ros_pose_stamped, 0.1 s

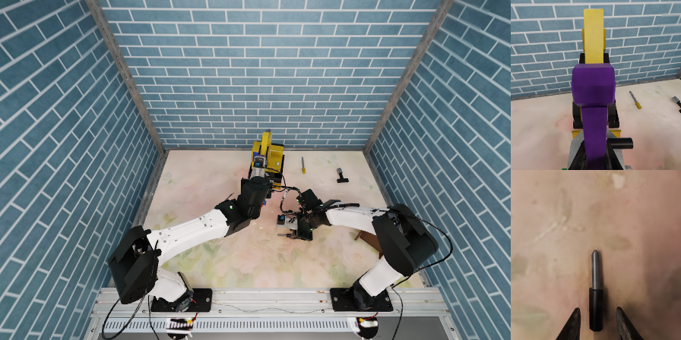R 236 -100 28, 4 40 -91, 99 -11 0, 34. L 351 39 279, 96 -18 -24, -18 -98 0, 14. Camera -130 62 874, 64 -1 -77, 0 -100 1
right_pose: {position: {x: 0.2359, y: -0.1000, z: 0.0275}, orientation: {x: -0.728, y: -0.654, z: -0.152, w: 0.139}}
right_gripper: {position: 0.0339}
left_pose: {position: {x: 0.3512, y: 0.0386, z: 0.2794}, orientation: {x: 0.784, y: -0.069, z: 0.614, w: 0.057}}
left_gripper: {position: 0.0138}

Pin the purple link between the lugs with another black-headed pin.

right_pose: {position: {x: 0.2381, y: -0.0949, z: 0.0380}, orientation: {x: -0.688, y: -0.644, z: -0.254, w: 0.218}}
right_gripper: {position: 0.0337}
left_pose: {position: {x: 0.3512, y: 0.0387, z: 0.2792}, orientation: {x: 0.785, y: -0.070, z: 0.613, w: 0.056}}
left_gripper: {position: 0.0000}
